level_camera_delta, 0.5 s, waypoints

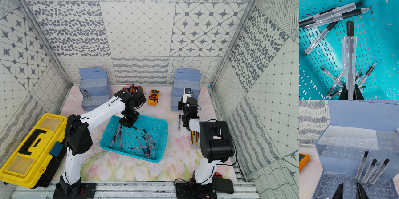R 231 745 617, 4 29 96, 100 -6 -2, 18. L -105 763 426, -1 100 0, 52 1 85, 8. Camera 888, 0 78 63, 100 -1 0

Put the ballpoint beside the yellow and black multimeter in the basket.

R500500500500500500499 L496478503510507502492
